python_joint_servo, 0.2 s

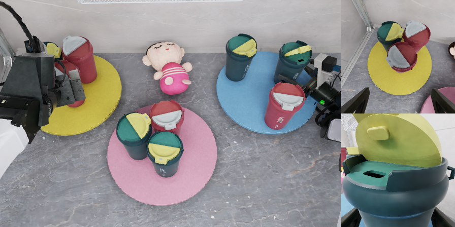R joints -16 152 92 71 -61 11, 597 -327 103, 70 70 9, 71 -71 -3, 93. L joints -9 90 77 -32 -18 -17, 445 289 236, 72 19 -67, 27 -96 1, 93. Camera -4 -6 866, 51 3 -86, 1 -100 -2
right.servo_j([-0.288, 2.651, 1.607, 1.241, -1.072, 0.197])
right.gripper.move(0.093)
left.servo_j([-0.159, 1.567, 1.347, -0.551, -0.315, -0.297])
left.gripper.move(0.093)

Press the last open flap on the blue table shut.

right.servo_j([-0.347, 2.538, 1.479, 1.337, -1.063, 0.169])
